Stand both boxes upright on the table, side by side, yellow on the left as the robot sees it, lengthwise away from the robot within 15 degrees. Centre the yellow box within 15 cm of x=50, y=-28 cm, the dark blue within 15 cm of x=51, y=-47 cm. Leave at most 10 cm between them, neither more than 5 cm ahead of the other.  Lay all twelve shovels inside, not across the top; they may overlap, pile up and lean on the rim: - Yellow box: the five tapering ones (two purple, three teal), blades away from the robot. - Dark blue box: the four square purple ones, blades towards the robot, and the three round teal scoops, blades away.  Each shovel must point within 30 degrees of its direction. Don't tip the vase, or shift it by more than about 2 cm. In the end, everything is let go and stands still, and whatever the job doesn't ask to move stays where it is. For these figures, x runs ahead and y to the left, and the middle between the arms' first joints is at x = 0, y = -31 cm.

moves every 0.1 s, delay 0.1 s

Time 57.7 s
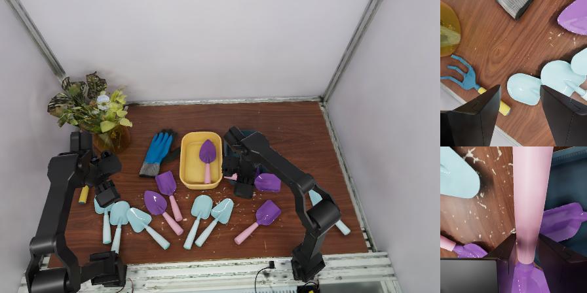C557 R526718352502600505532494594016 L407702343495595530555528421037

R511499544504555503490
R512500547504554504490
R512500550504554504490
R511500547504545503490
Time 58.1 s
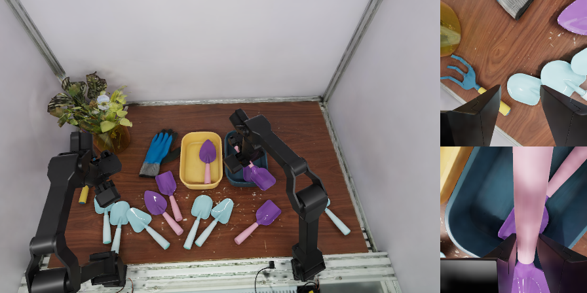C557 R530719371505600508589492545016 L407702343495595530555528421037

R511501542503536503490
R507503528502521502490
R504503519501512501490
R501502508500504500490
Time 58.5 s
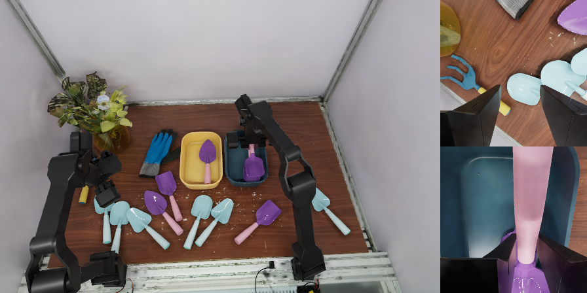C557 R533720385506599510600493503016 L407702343495595530555528421037

R500500503
hold
hold
hold
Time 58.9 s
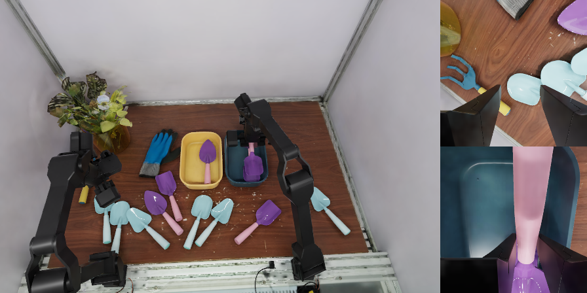C557 R533721387507599509600493501016 L407702343495595530555528421037

R501506501499501500490
R502513501498501500490
R502524501497501500490
R501532501496500500490
R500531501497500500490
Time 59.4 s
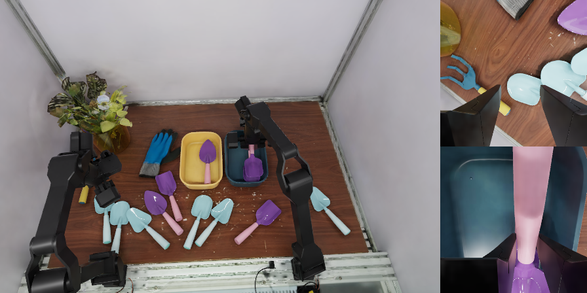C557 R534727387507600507600493500016 L407702343495595530555528421037

R500526501
R499517500
R500510500
R500504500500500500519
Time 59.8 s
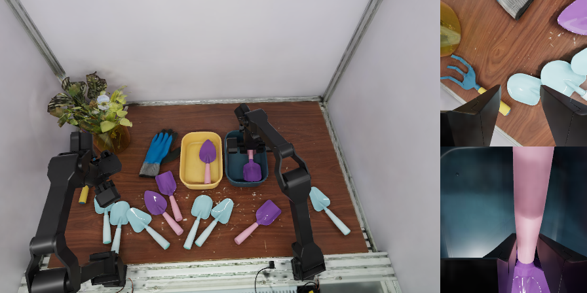C557 R534736387507600505600493500016 L407702343495595530555528421037

R500503500499500500519
R500503499499500500518
hold
hold
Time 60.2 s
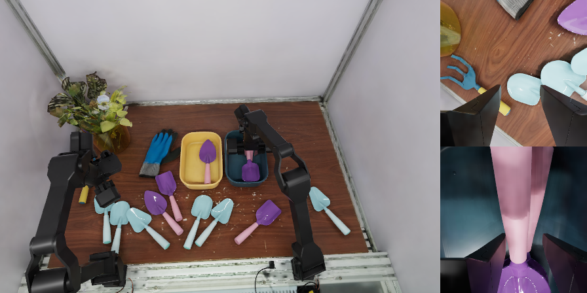C557 R534737387507600504600493500035 L407702343495595530555528421037

hold
hold
R500493499
R499486498
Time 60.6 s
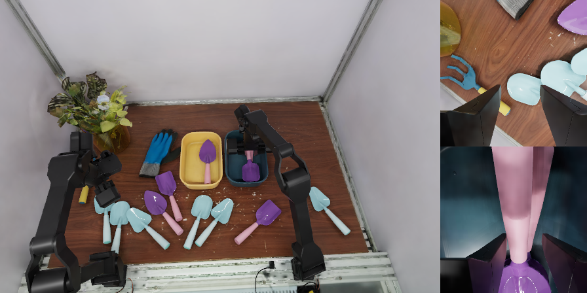C557 R534737387507600504600493500034 L407702343495595530555528421037

R499474486500492500500
R499466474499486500500
R496472455498470500500
R494481443497457500500
